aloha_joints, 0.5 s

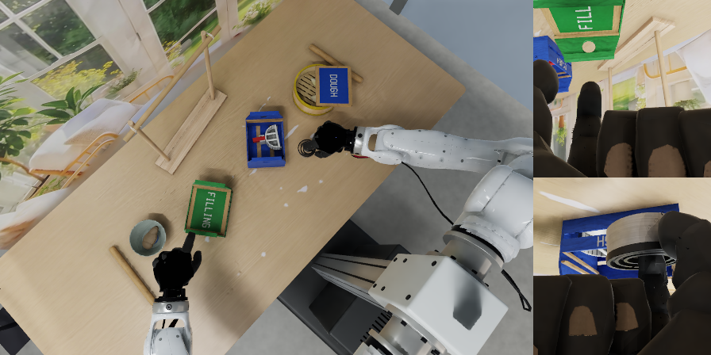R joints -112 -40 73 -109 -54 -2 -7, 363 -189 88, 0 63 -78, -99 -8 -7, 4, tips 5 -142 172, 6 -168 176, 3 -140 115, 13 -136 104, 23 -130 90. L joints 49 -8 -14 -99 35 -18 30, 421 249 208, -6 -59 -81, 92 -34 18, 21, tips -25 136 181, -24 178 184, -9 137 114, 2 136 103, 13 133 91. Camera 287 129 1130, 12 -16 -98, -75 -66 1
[0.848, -0.143, -0.250, -1.726, 0.612, -0.306, 0.516, 0.23, -0.025, 0.136, 0.181, -0.024, 0.178, 0.184, -0.009, 0.137, 0.114, 0.002, 0.136, 0.103, 0.013, 0.133, 0.091, -1.953, -0.705, 1.273, -1.894, -0.945, -0.036, -0.118, 0.04, 0.005, -0.142, 0.172, 0.006, -0.168, 0.176, 0.003, -0.140, 0.115, 0.013, -0.136, 0.104, 0.023, -0.130, 0.090]

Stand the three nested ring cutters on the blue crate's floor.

[0.848, -0.143, -0.250, -1.726, 0.612, -0.306, 0.516, 0.25, -0.025, 0.136, 0.181, -0.024, 0.178, 0.184, -0.009, 0.137, 0.114, 0.002, 0.136, 0.103, 0.013, 0.133, 0.091, -1.581, -0.775, 1.154, -1.737, -0.926, -0.252, 0.062, 0.00, 0.004, -0.143, 0.172, 0.006, -0.168, 0.176, 0.003, -0.140, 0.115, 0.013, -0.136, 0.104, 0.023, -0.130, 0.090]
